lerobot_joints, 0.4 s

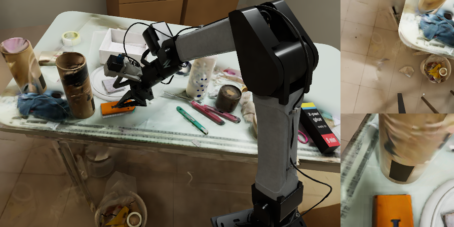R joints 20 119 78 -21 -45 -63, 393 -30 64, 7 77 -63, 99 2 13, 68. L joints 12 76 99 -85 7 11, 273 334 315, 47 -2 -88, -2 -100 1, 92. Camera -87 -5 555, 61 -24 -76, -23 -97 11
{"right_j1.pos": 20.0, "right_j2.pos": 119.3, "right_j3.pos": 78.0, "right_j4.pos": -21.2, "right_j5.pos": -44.6, "right_j6.pos": -63.1, "right_grip.pos": 74, "left_j1.pos": 11.7, "left_j2.pos": 76.5, "left_j3.pos": 98.6, "left_j4.pos": -84.7, "left_j5.pos": 6.7, "left_j6.pos": 10.8, "left_grip.pos": 100}

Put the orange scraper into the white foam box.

{"right_j1.pos": 21.4, "right_j2.pos": 124.2, "right_j3.pos": 77.5, "right_j4.pos": -17.0, "right_j5.pos": -42.9, "right_j6.pos": -61.1, "right_grip.pos": 72, "left_j1.pos": 11.7, "left_j2.pos": 76.5, "left_j3.pos": 98.6, "left_j4.pos": -84.7, "left_j5.pos": 6.7, "left_j6.pos": 10.8, "left_grip.pos": 100}
